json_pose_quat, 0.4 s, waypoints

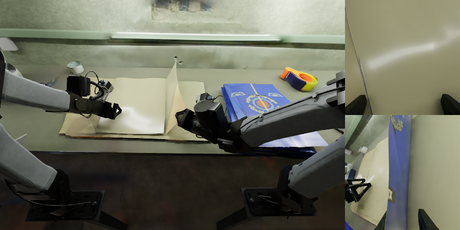R 280 -33 89, 75 50 -43, 9 -73 -68, 35. L 383 282 33, 63 -26 -73, -37 -93 1, 92. Camera -105 11 536, 66 -2 -75, -2 -100 1
{"right": {"position": [0.280, -0.033, 0.089], "rotation": [0.351, -0.839, 0.112, -0.399], "gripper": 0.035}, "left": {"position": [0.383, 0.282, 0.033], "rotation": [0.073, 0.914, -0.176, 0.357], "gripper": 0.092}}

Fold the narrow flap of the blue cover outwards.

{"right": {"position": [0.276, -0.054, 0.072], "rotation": [0.393, -0.833, 0.143, -0.362]}, "left": {"position": [0.374, 0.282, 0.022], "rotation": [0.071, 0.919, -0.186, 0.341]}}
